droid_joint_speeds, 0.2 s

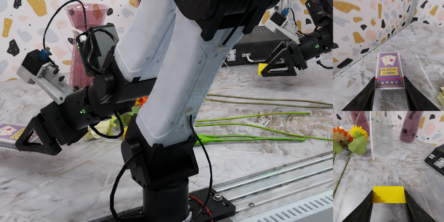R joints 0 101 40 19 -42 -32, 392 -200 56, 56 65 -51, 76 -65 1, 60. L joints 3 60 8 16 -33 -22, 256 413 55, 66 58 -48, 68 -74 3, 60. Camera -522 598 400, 81 -46 -36, -49 -87 0

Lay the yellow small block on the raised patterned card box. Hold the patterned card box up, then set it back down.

[0.22, -0.14, 0.18, -0.36, -0.03, -0.04, 0.51, 0.29, -0.50, 0.03, -0.39, 0.62, 0.44, 0.51]
